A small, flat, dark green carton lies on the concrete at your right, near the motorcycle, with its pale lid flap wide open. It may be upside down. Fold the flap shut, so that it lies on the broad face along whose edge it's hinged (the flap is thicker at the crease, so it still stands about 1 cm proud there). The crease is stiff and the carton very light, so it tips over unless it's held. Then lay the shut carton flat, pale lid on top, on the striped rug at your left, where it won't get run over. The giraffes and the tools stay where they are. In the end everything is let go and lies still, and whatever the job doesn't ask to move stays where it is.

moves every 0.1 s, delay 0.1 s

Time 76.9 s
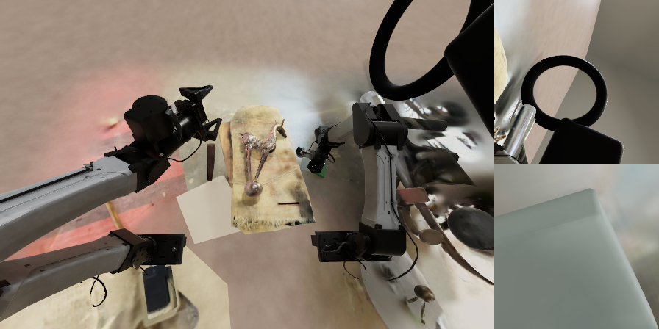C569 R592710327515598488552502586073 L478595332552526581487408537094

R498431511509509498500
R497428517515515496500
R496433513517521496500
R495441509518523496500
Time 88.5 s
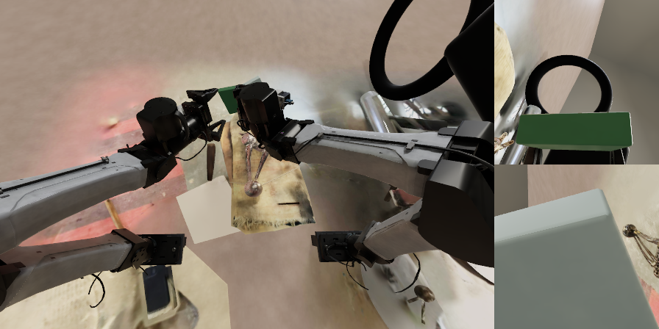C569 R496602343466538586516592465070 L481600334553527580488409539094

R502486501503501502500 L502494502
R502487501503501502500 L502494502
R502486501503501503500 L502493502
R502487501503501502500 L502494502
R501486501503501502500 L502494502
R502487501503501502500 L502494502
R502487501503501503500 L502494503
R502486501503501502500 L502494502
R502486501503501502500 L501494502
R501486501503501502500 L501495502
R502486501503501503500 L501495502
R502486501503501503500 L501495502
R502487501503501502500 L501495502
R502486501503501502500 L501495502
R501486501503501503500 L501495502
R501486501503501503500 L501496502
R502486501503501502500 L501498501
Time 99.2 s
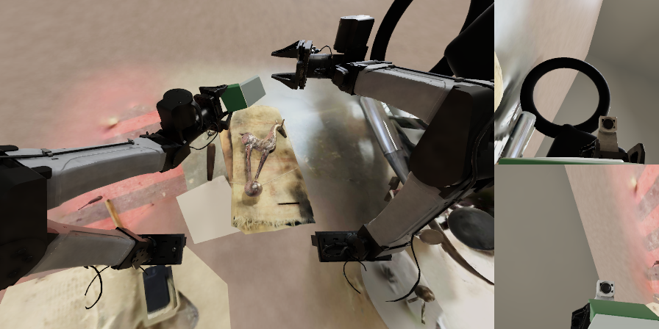C569 R517589360405520525511594468055 L486602343553526581487408538075

R479529479495489501490 L502498499
R492520473496493500490 L502498499
R501516468497495500490 L503498499
R505510464497496500490 L503498499
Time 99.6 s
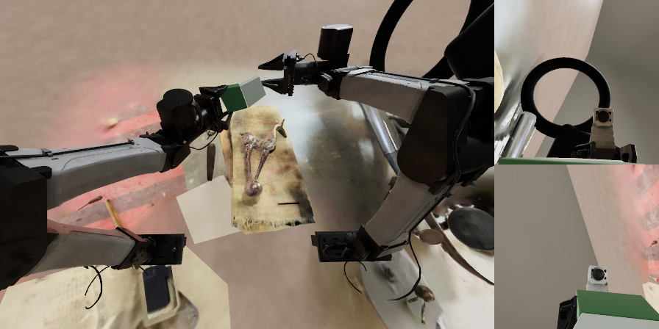C569 R510593355403519516513593467040 L486603343553526581487409538075

R503505462499500498490 L502496500
R498505461499505497492 L502496500
R491508461500510494500 L502495500
R485510465501515493500 L502496500
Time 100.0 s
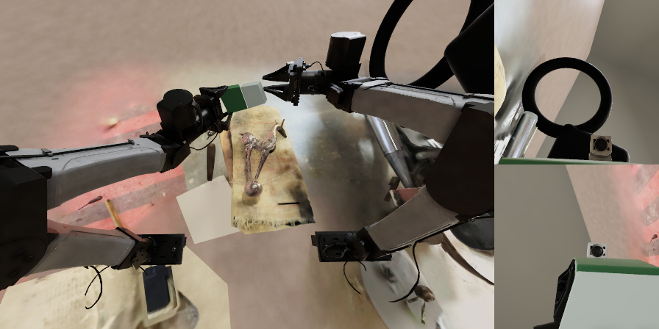C569 R512589343404520519513593466028 L486603343553527581487409539075

R479516474501518492500 L501496500
R477522482501521491500 L501496500
R474529494501524490500 L502495500
R475534503500525489500 L502496500
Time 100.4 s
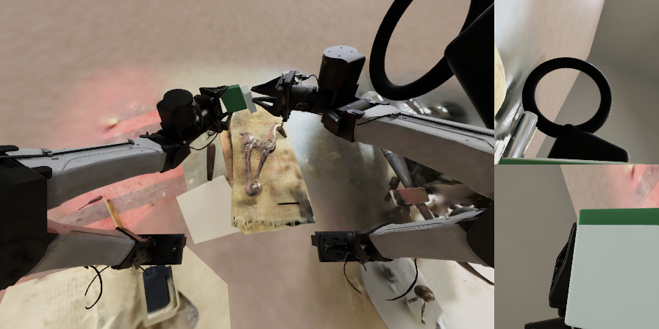C569 R503586331408523533512594468027 L486603343553527581487409539075

R487532509500521490500 L502496500
R494533516500520490500 L502495500
R497536519499519489500 L502496500
R499536520499516490500 L502495500
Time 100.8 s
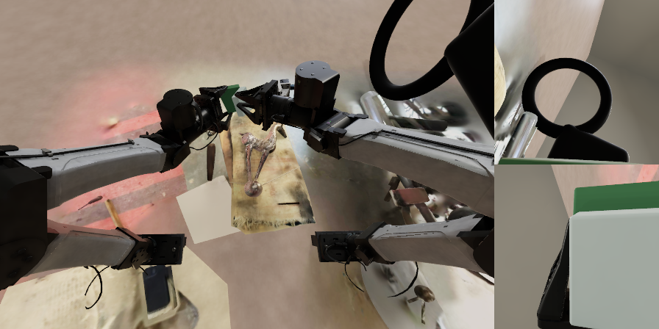C569 R494587329416526547511594467027 L486603343552527581487409539075

R502538524499514490500 L502495500
R503538525499511490500 L503496499
R506537526499510490500 L503496499
R509537526499510490500 L504495499
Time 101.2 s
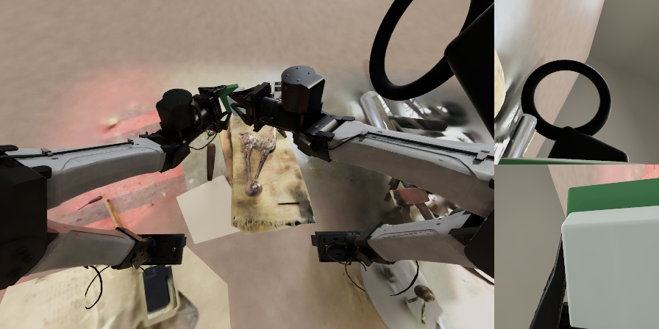C569 R490589331420527553510594467027 L486603344552527581487409539075

R510535523499508491500 L504495499
R506533518499504492500 L503495499
R503532516498502492500 L503495499
R503532516498502493500 L503496499
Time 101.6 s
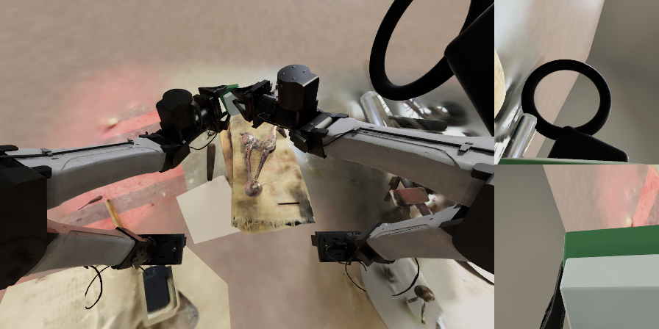C569 R491591336424528559509594467027 L486603344552527581487409539075

R504532513498501492500 L503496499
R504533509498501492500 L503496499
R505532508498501492500 L503496499
R504532507498501492500 L503496499
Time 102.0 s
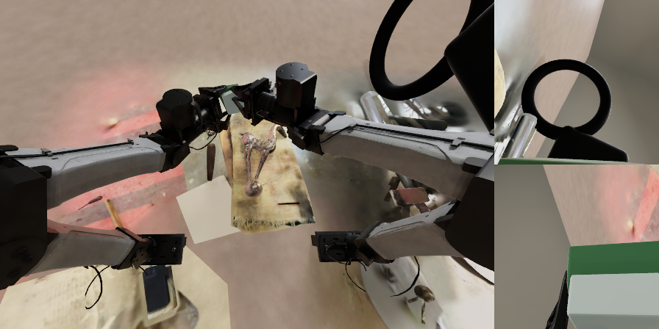C569 R491591338424528559509594467027 L486603344552527581487409539075

R504532507498500492500 L503496499
R504532507498500492500 L503496499
R504532507498500492500 L502496499
R504532507498500492500 L502497500
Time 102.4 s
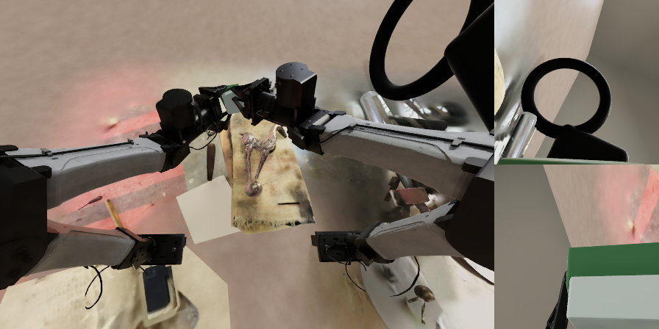C569 R491591338424528559509594467027 L486603343553526581487409538075

R504532507498500492500 L502497500
R504530505498500493500 L501497500
R504521503498500494500 L501497500
R505516502498501495500 L502495500
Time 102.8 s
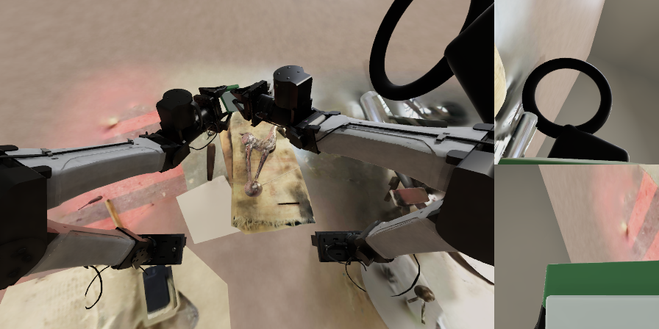C569 R491595339425530559512594467027 L486603343553527581487409539075

R505516502498501496500 L502495500
R505516502497502496500 L502495500
R505516501497502496500 L502495500
R505516502497502496500 L502495500
R505516502497502496500 L502495500
R505516502497502496500 L502496500
R505516502497502496500 L502496500
R505516502497502496500 L502496500
R505516501497502496500 L502496500
R505515501497502497500 L502496500
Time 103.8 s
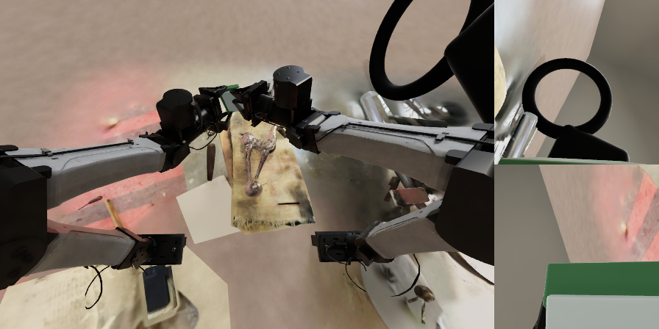C569 R491595339425530559513594468027 L486603343552527581487409539075

R511513496497502497500 L502496500
R517510491497502497500 L502496500
R526506484497501497500 L502496500
R533502479496500496500 L501496500
R538491475498499498500 L491498501500498500500
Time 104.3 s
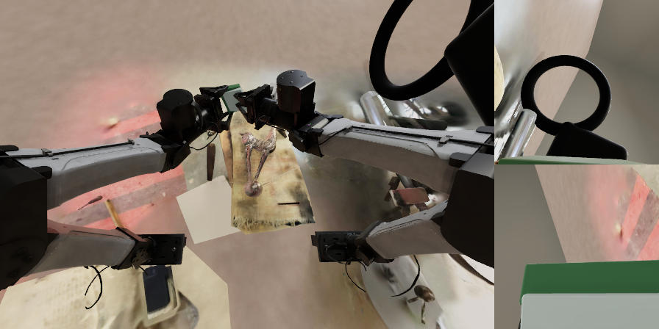C569 R493597338425531559514594467027 L487602343554526580487409539075

R537481471500497500500 L481502502499495501500
R529478469501494501500 L476506502498494502500
R524475467501492502500 L464510500495491503500
R523477466501491502500 L454513500493489505500
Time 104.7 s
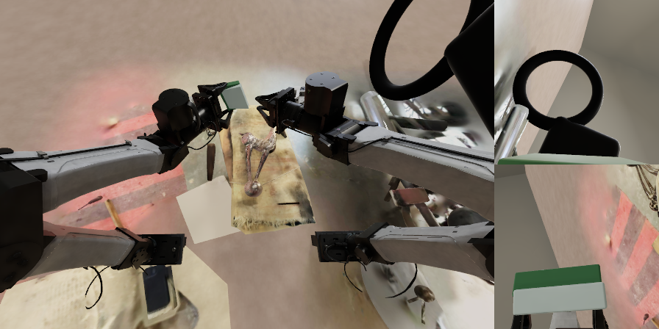C569 R509595334430536562516592464027 L486599343555521581484408535075

R525481465500492502500 L451514499492489505500
R523483467500493502500 L448519498489488507500
R519484469500493503500 L447525496485489508500
R517486470500493503500 L445531494482489509500
